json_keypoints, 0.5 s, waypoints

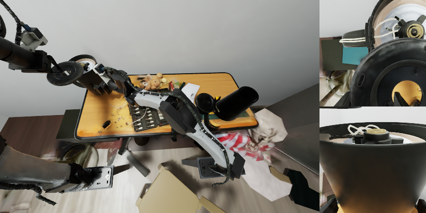R 452 279 114, 47 88 -5, 88 -48 0, 93. L 401 393 230, 38 -2 -93, -7 -100 -1, 49. Camera 55 4 562, 44 -7 -90, -8 -100 4
{"right": {"points": [394.7, 173.4, 120.3, 401.8, 305.8, 114.4, 501.4, 252.0, 114.3]}, "left": {"points": [355.2, 395.5, 340.6, 398.3, 358.7, 229.3, 402.8, 427.7, 229.7]}}

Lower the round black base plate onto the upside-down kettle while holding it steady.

{"right": {"points": [394.7, 173.5, 120.6, 401.9, 305.8, 114.5, 501.4, 252.0, 114.3]}, "left": {"points": [375.5, 403.9, 347.8, 422.5, 383.9, 238.4, 425.9, 409.8, 238.3]}}
